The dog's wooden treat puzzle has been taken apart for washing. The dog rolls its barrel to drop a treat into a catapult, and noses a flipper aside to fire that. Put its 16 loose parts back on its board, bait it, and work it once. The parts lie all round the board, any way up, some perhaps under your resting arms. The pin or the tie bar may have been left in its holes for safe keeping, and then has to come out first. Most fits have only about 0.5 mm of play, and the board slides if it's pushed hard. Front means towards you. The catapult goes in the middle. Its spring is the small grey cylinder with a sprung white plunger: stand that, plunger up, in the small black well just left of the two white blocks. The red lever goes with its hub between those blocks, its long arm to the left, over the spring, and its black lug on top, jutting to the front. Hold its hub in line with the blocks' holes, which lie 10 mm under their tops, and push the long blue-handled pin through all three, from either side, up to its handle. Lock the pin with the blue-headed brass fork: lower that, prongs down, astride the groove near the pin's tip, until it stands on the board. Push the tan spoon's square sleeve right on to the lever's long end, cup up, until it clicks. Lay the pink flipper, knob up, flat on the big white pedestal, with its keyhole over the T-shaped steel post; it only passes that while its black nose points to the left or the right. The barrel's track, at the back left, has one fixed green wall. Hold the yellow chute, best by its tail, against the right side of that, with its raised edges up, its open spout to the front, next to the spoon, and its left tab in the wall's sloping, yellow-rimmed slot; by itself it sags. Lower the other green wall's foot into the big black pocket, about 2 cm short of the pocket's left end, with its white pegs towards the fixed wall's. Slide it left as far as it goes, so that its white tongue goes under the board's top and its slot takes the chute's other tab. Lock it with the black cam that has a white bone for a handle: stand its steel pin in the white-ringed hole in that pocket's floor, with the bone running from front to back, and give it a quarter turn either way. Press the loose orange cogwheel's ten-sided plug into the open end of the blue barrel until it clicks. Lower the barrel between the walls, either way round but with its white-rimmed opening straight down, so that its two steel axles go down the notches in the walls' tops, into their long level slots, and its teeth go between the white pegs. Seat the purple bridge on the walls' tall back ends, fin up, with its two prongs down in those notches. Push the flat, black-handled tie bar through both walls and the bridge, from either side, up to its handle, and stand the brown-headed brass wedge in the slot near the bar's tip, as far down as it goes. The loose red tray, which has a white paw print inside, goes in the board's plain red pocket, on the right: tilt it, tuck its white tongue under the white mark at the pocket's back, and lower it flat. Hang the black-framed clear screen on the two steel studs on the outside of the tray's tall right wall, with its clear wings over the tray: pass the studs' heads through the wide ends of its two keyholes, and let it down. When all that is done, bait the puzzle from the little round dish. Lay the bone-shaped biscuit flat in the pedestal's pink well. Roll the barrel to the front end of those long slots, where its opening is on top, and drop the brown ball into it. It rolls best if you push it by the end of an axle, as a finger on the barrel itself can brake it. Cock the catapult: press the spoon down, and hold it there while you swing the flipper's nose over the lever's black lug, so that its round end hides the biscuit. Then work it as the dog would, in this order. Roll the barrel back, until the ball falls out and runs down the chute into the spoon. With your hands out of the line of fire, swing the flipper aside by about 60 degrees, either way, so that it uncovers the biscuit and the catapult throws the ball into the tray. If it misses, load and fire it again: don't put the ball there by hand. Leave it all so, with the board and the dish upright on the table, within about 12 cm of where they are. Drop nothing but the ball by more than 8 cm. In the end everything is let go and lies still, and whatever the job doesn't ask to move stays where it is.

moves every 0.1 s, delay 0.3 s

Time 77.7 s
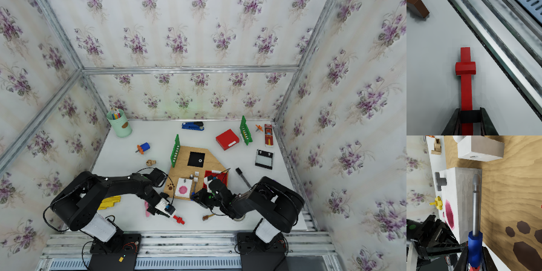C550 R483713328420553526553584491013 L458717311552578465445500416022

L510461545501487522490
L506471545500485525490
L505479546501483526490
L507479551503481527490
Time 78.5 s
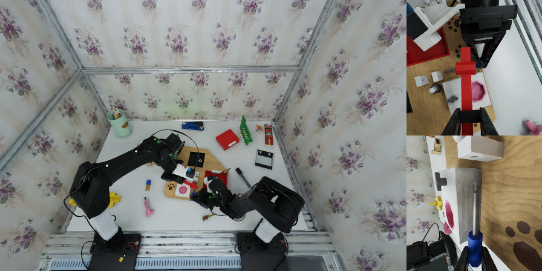C550 R483713328420553526553584491013 L475690344536592484465497406022

L493526521505488514490
L494525515505492509490
L496514512506496504490
L497507510505498503490
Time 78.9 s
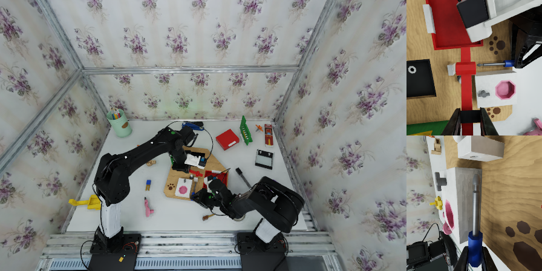C550 R483713328420553526553584491013 L478695354520598492481496402022

L498502509505499502490
L499499509505499502490
L498499509505499502490
L498499508505499502490
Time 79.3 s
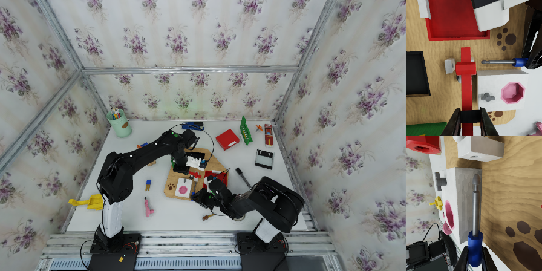C550 R483713328420553526553584491013 L477699354518598493483496401022

L498499508504499502490
L498500507504499502490
L498499507504499502490
L498499507504499502490
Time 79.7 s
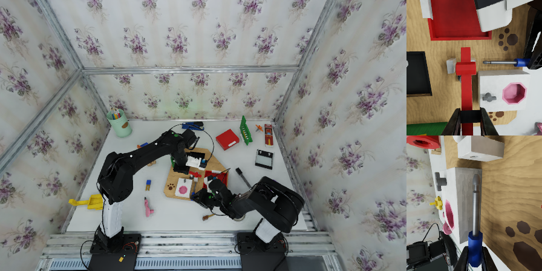C550 R483713328420553526553584491013 L477699355518598494484497401022

L498499507504499502490
L498499507504499502490
L498500507504500502490
L498499506504500502490
L499499504
L499499503
L500499503
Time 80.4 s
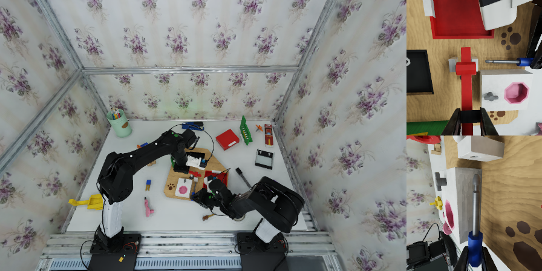C550 R483713328420553526553584491013 L477699356517598496484498401022

L500499502
L500499502
L500499502
L499499502
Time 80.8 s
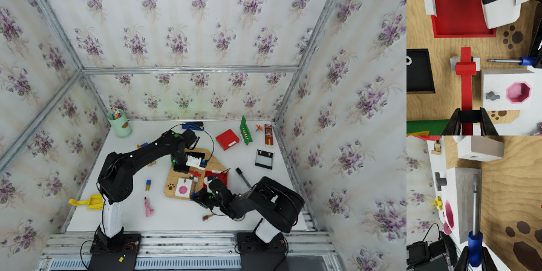C550 R483713328420553526553584491013 L477699356517599496484499401022

L499499502
L500499502
L500499502
L500499502
L500499501
L500499501
L500502502
L500505502
L500506502500501500490
L500506501
L500505501
L499504501
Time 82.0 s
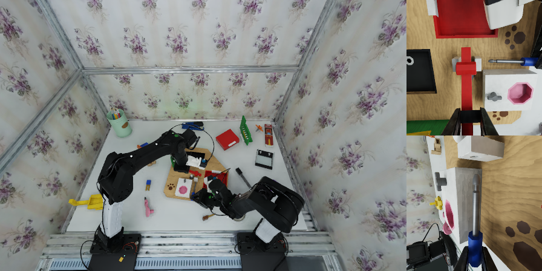C550 R483713328420553526553584491013 L477700356517598497484500401022

L499504501
L499503501
L499503501
L499503501
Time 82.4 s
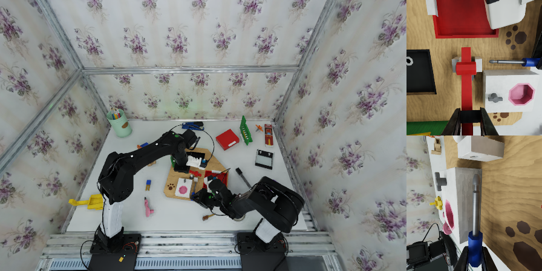C550 R483713328420553526553584491013 L477700357517599497484500401022

L499503501
L499503501
L499503500
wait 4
L499500501
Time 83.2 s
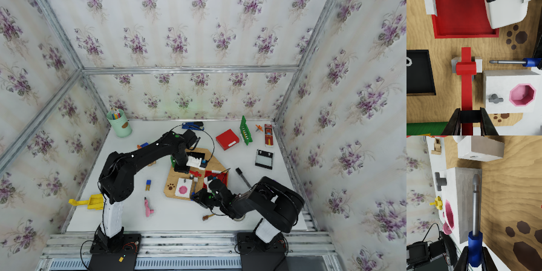C550 R483713328420553526553584491013 L477701357517599497484500401022

L498500502500499500490
L498499502
L499499502
hold
hold
hold
L499499502
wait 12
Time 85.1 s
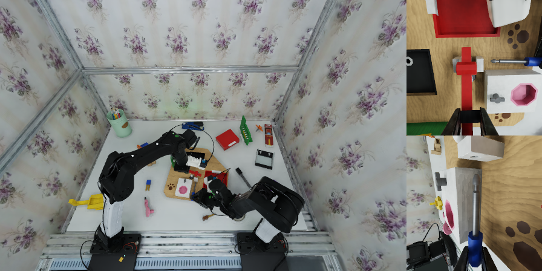C550 R483713328420553526553584491013 L477701357517599497484500401022

L501500499
L502500498500501500490
L502500498
L502500498
L502500498
L502500498
L502500498
L502500498
L502500498
L502501498
L502501498
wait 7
L500501499
L500502499
L500502499
L500502498
L499502498
L499502498
L499502498
L499502498
L499502498
L499502498
L499502498
L499501498
hold
hold
hold
hold
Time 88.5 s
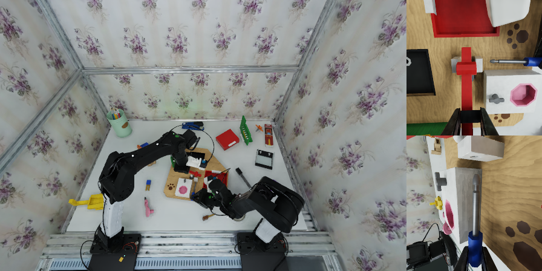C550 R483713328420553526553584491013 L477701357516599497484499401022

L501499501
L501498501
L501498501
L501498501
L501498501
L501498501
L501498501
L501498501
L501498501
L501498501
L501498501
L501498502
L501498502
L501498502
L501499502
L501499502
L501499502
L501499502
L501499502
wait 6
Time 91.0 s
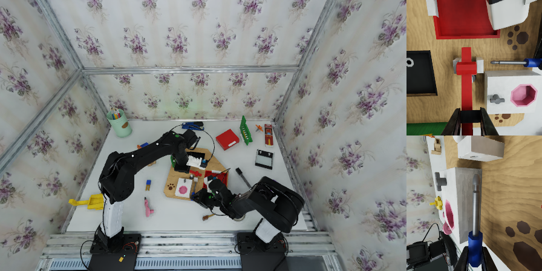C550 R483713328420553526553584491013 L478700357517598497483500401022

hold
hold
hold
L498501500
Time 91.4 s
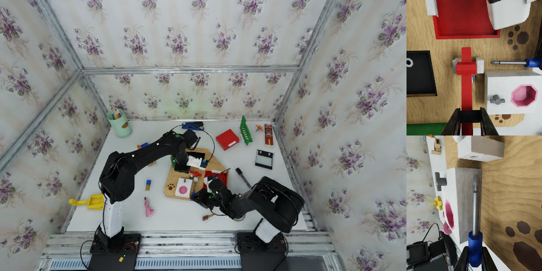C550 R483713328420553526553584491013 L478701357517599497483500401022

L497502501
L497502500
L498502499
L498502498
L498502498
L498502498
L498502499
L498502498
L498502498
L498502498
L498502498
L498502499
L498501499
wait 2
L499503499499500501490
L500506499
L500509499498500502490
L500508499
L499507499
L500504500
hold
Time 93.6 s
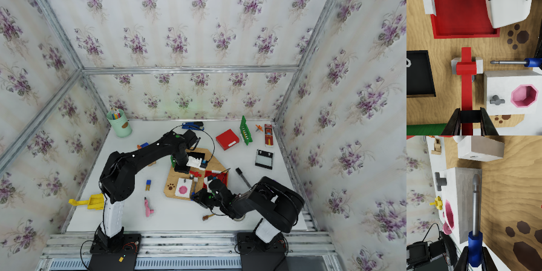C550 R483713328420553526553584491013 L477702357516599496483499401022

hold
hold
L499502500
hold
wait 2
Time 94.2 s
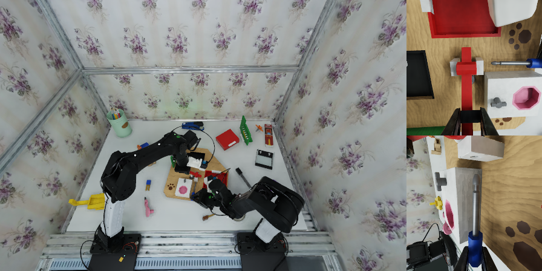C550 R483713328420553526553584491013 L477703357516599496483498401022

hold
L500503500
L500506499499500501490
L500506499
L499508498498500502490
L498509499
L498507499498500502490
L499505499
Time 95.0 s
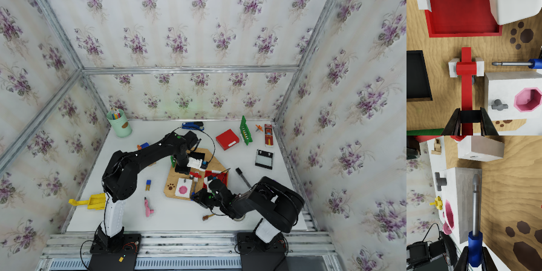C550 R483713328420553526553584491013 L477705357515599495483497401022

L499503498
L499500498
L499499498
L499499498
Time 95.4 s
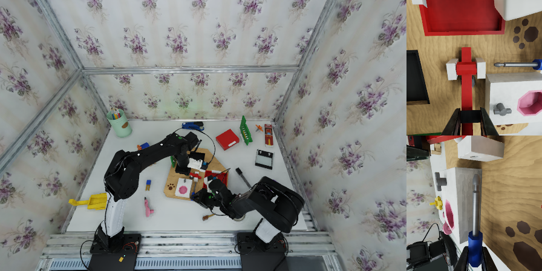C550 R483713328420553526553584491013 L477707357513599494483496401022

L499499498
L499499498
L499499498
L499499498
L499498498
L499499498
L499499499
L499499499
L499499498
L499499498
L499499498
L499499498
L499498498
L499498498
L499499499
L499499498
L499499498
L499499498
L499499499
L499499499
R500500503500498500490 L499499498
R500500506499497500490 L499499498
R500501507498495500490 L499499498
R499501505498495500490
R499503500497495500490
R499504495497496499490
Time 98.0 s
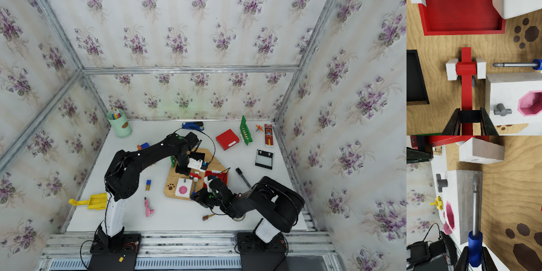C550 R483712330419553526552585491013 L477707357513599494483496401022

R499504496498497499490
R499503498499497499490
R499503498
R499503498
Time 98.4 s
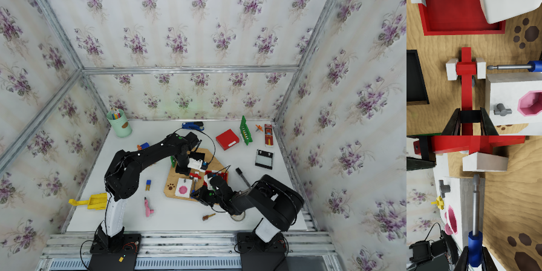C550 R483713330419553524553585491013 L477707357513599494483496401022

R499503499
R499503499
R499502499
R499502499
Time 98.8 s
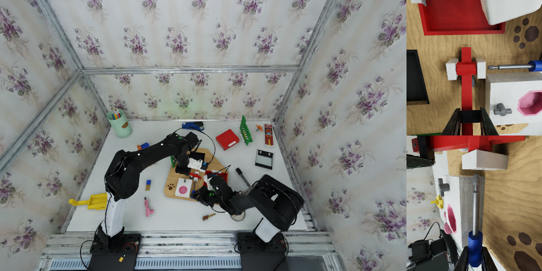C550 R483713330418553523553585492013 L477707357513599494483496401022

R499502499
R499502499
R499502499
R499502499
R499502500
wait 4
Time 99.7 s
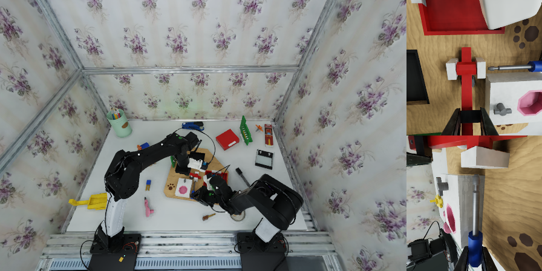C550 R483713330418553522553584492013 L477707357513599494483496401022

R501501500
R502501500
hold
hold
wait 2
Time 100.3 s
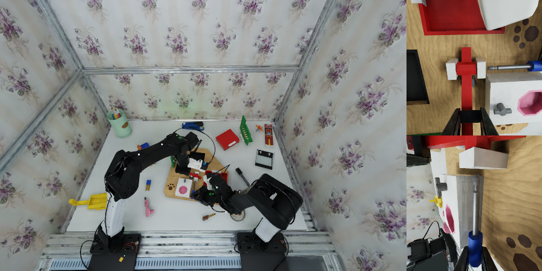C550 R483713330418553521553584492013 L477707357513599494483496401022

R501501502
R501500504
R501500506
R500499507
R499498505
R499499503
hold
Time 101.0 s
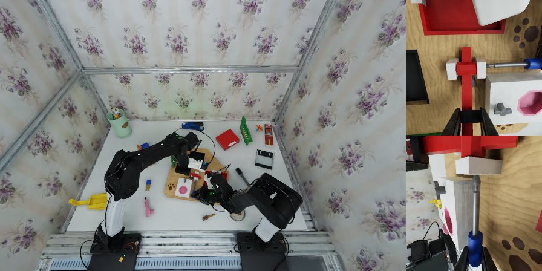C550 R484713331418554521553584492013 L477707357513599494483496401022

hold
hold
hold
hold
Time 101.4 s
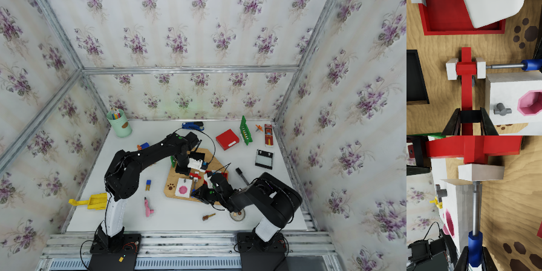C550 R484713332418554521553584492013 L477707357513599494483496401022

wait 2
R500499503501501500490
R501498506501502500490
R501498509502503501490
R501498511502503501490
R501497512502503501490
R501497513502502500490
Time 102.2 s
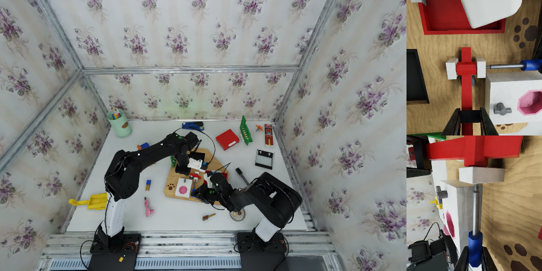C550 R484713332418554521553584492013 L477707357513599494483496401022

R502497513
R502498514
R500500500500500500490
R500500500500500500490
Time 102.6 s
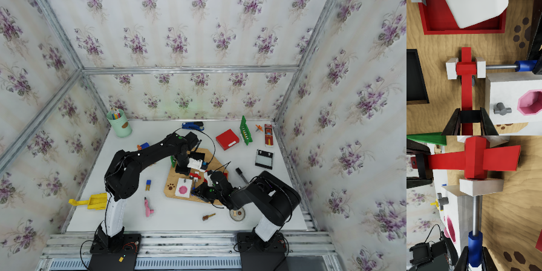C550 R484713334418553521553585491013 L477707357513599494483496401022

hold
hold
hold
R500500500
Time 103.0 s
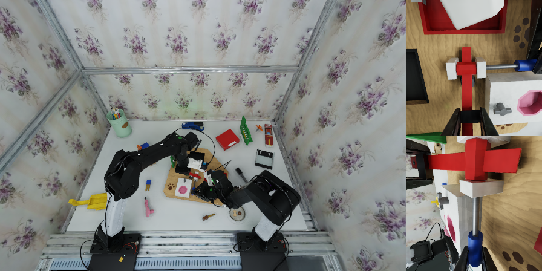C550 R484713334418553520553585492013 L477707357513599494484496401022

R500500500500500500490
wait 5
L500500503501499500514
L500500506502499500513
L500500509503498500512
L503499520509498499500
L504499521509498499500
L504499519508498499500
L504500518508498499500
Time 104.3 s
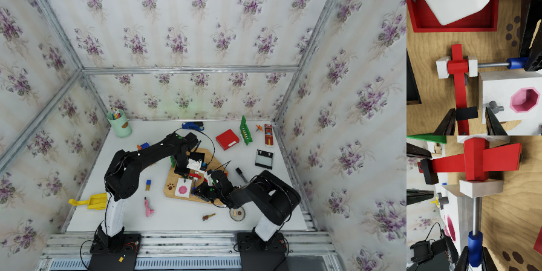C550 R484713334418553520553585492013 L476707355512599490484492402034

L504500517508498499500
L504500517508498499500
L504500518508498499500
L503500518508498499500
L504500518508498499500
L504500518508498499500
L504500518508498499500
L503500518508498499500
L503500518508498499500
L504500518508499499500
L504500517508499499500
L504500517508499499500
L504500517508499499500
L504500517508499499500
L504500517508498499500
L504500517508499499500
L505499516507499498500
L506499515507499497500
L507499515507499497500
L507499515507499497500
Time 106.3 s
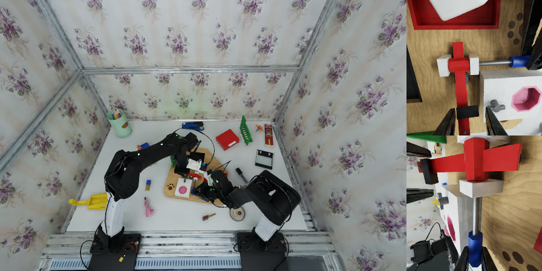C550 R484713334418553520553585492013 L475707355510599491484493402034

L507499515507499497500
L507499515507499497500
L507499515507499497500
L507499514506499497500
L507499512505499497500
L505499509504499498500
L504499507503499498500
L504499506
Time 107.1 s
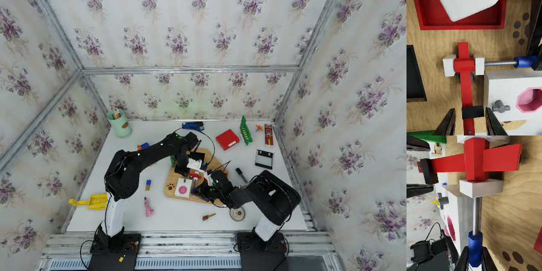C550 R484713334418553520553585492013 L476707357511599494484496401034

L504499505
R500499503501501500508 L503499505
R500499506502503500500 L503499505
R500498509502504500500 L503499504
R500498511502504500500 L502499504
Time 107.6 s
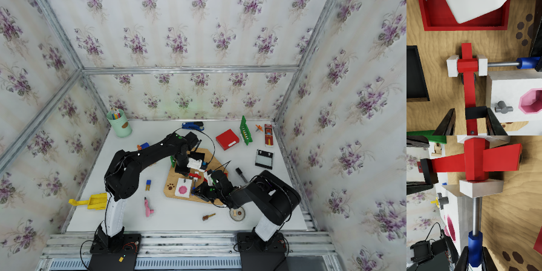C550 R484713334418553520553585492013 L476707358511599495484497401034

R501498513502503500500 L502499503
R501498513502503500500 L502499503
R501498513 L502499503
R501498513 L502499503
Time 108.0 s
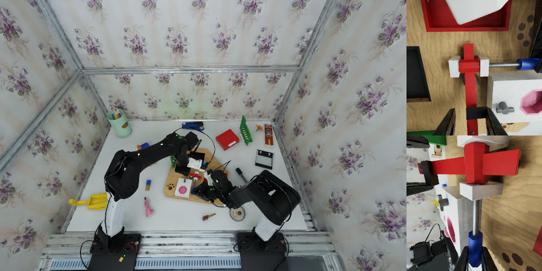C550 R484713335418553521553584491013 L476707358512599495484497401034

R501498512 L502499503
R502498512 L502499503
R502498512 L501500502
R502498511
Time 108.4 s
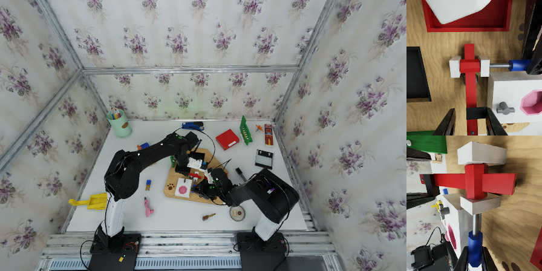C550 R484713338419553523553584490013 L476707358512599496484498401034

R502499508501499500500
R501500504500498500500
R501501503
R501501502
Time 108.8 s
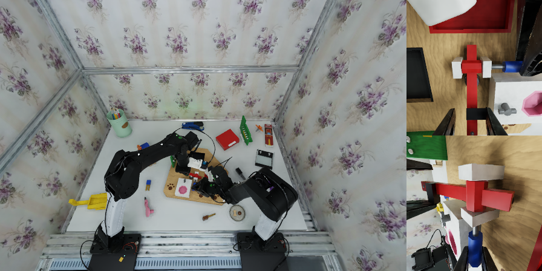C550 R485713340419554522553584490013 L477707359513599496484498401034

hold
hold
hold
R501499505501500500500
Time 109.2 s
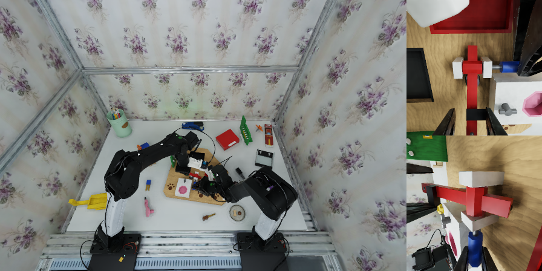C550 R485713341418554522553584491013 L477707359513599496484498401034

R501498510503502500500
R501498510503502500500
R501498511503502500500
R501497512503502500500
R502497513503502500500
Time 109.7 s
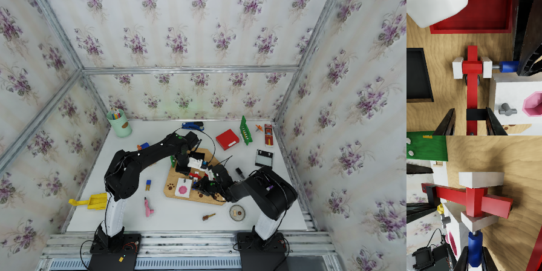C550 R485713341418553521553585491013 L477707359513599496484498401034

R502498513502502499500
R502498512
R502498512
R501499506502500500500
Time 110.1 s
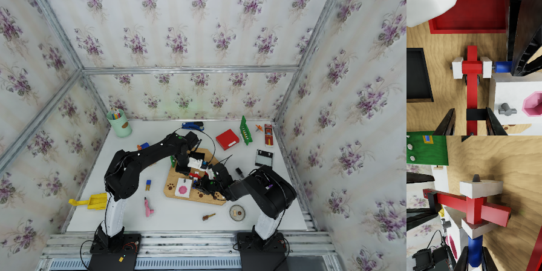C550 R485713343418553522553584491013 L477707359513599496484498401034

R500500502501500500500
R500500500500500500500
hold
hold
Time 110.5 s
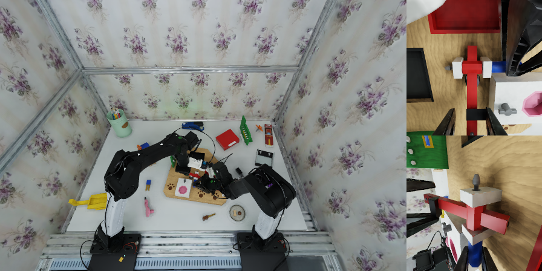C550 R485713345418554522553584491013 L477707359513599496484498401034

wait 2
R500500500500500500514
R500500500500500500508
R509494498
R518488495
R531481493504496499508 L499490498
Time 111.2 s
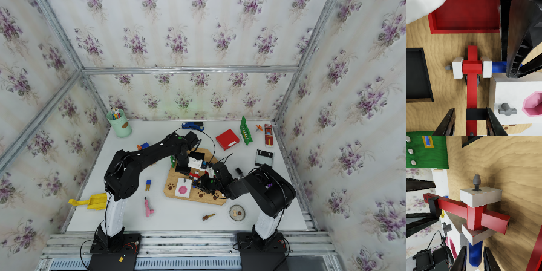C550 R485713345418554522553584491024 L477707359513599496485498401034

R538476488508491497509 L498480497
R533486492515481494505 L491462499499500499518
R524497493520473491500 L486445502499500499518
R513507498524468491500 L468445512495499495510
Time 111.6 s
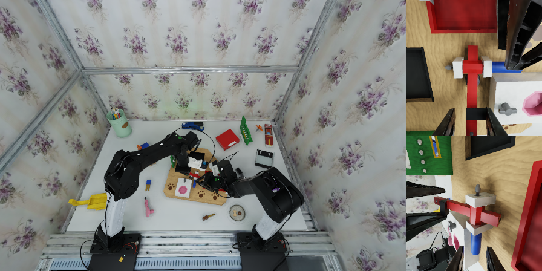C550 R493707347419552526553585495029 L477706359513599497485499401034

R507508503528465492500 L452453515490499493500
R505509506530465494500 L442473514486499490500
R505508508532464496500 L444486511485500489500
R506506508533465498500 L447498509487502484500
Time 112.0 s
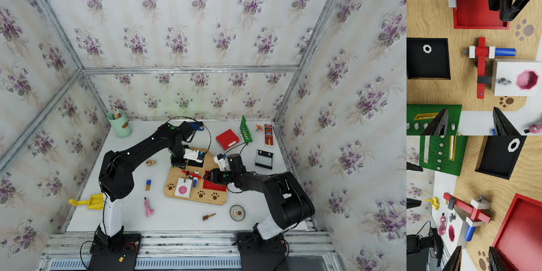C550 R501706351419554521558577527030 L469690366518598499489501401052

R507506508533466500500 L448503511489502480500
R507504504530470502500 L441513515492500475500
R507501501527474503500 L437522516494498472500
R503499495517481503500 L438536512498497471500
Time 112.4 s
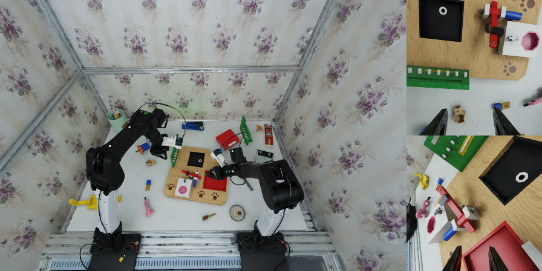C550 R504708359417554513548558566030 L446685374530595493497494400052

R499498491509487503500 L442543512503497470500
R496498489502492503500 L455550508508497472500
R497500488498495503500 L465553508513496474500
R497500489496496503500 L493551506512499480500
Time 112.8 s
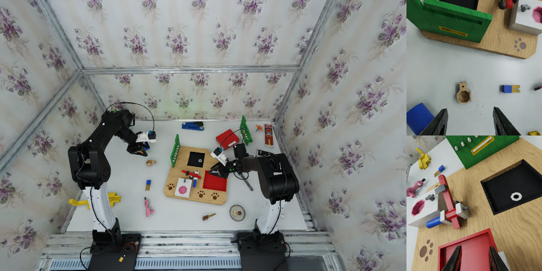C550 R506709362415552511534539586030 L419693379551586495507490401052

R497500490495497503500 L514546509510501485500
R497500490495497503500 L523529512508503490500
R497499491495498503500 L520516510505503492500
R497499491495498503500 L514507507503502493500
